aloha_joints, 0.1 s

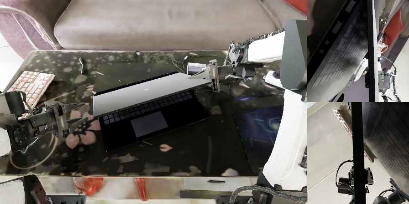R joints -3 122 78 -42 -74 36, 394 -142 95, 8 96 -27, -54 -19 -82, 6. L joints 17 66 13 10 56 -79, 261 213 86, 63 -68 -38, 56 5 83, 41. Camera -81 -12 562, 62 1 -78, 0 -100 -1
[0.290, 1.145, 0.229, 0.168, 0.983, -1.376, 0.43, -0.059, 2.122, 1.357, -0.732, -1.290, 0.629, 0.07]

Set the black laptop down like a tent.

[0.292, 1.146, 0.224, 0.249, 1.050, -1.466, 0.45, -0.058, 2.127, 1.366, -0.795, -1.330, 0.648, 0.00]
